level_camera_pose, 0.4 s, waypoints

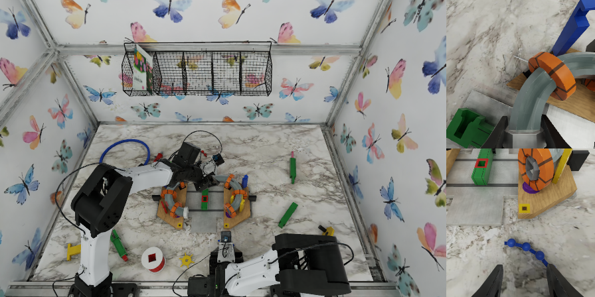R 12 846 251, 1 63 78, 100 -1 -1, 51. L -35 821 510, 64 73 26, 37 1 -93, 36. Camera 883, 0 78 63, 100 0 0
R503712313501563578600499499051 L491705378564573526537501407036

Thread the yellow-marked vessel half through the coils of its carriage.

L493705377568571520529500404033
